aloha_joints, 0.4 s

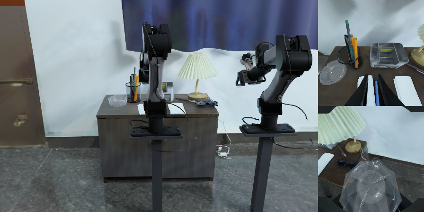R joints -7 49 25 -14 -17 -13, 285 -207 313, 78 21 -59, 26 -97 -1, 60. L joints 5 71 30 8 4 2, 362 252 308, 84 0 -54, 0 -100 -1, 21. Camera -1026 257 691, 94 -4 -35, -4 -100 -1
[0.083, 1.231, 0.527, 0.148, 0.071, 0.038, 0.23, -0.118, 0.858, 0.443, -0.248, -0.300, -0.225, 0.65]

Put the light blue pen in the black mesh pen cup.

[-0.003, 1.339, 0.615, -0.166, -0.023, -0.042, 0.23, -0.118, 0.858, 0.443, -0.248, -0.300, -0.225, 0.53]
